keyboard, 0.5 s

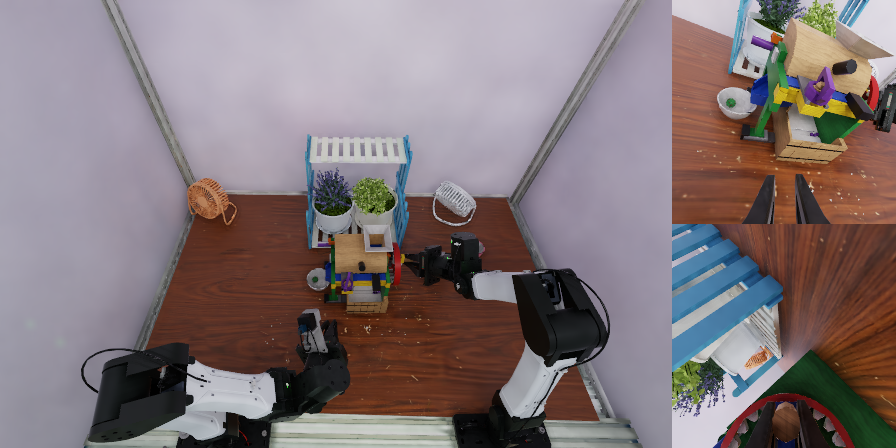R 203 810 533, -67 49 56, 0 75 -66, 16. L -15 762 317, 21 27 94, 92 -38 -10, 15. Camera 882, 0 77 63, 100 0 0

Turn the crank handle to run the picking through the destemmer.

R> f6 s12 x6 L> x1
